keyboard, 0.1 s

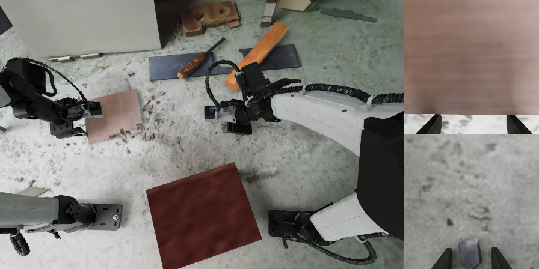R 72 583 193, -41 91 0, 0 0 100, 38. L -402 575 195, 8 100 3, 26 0 -97, 65. Camera 597, -1 96 27, 100 1 0

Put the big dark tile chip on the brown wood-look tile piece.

R> w1 x7 L> d5 w1
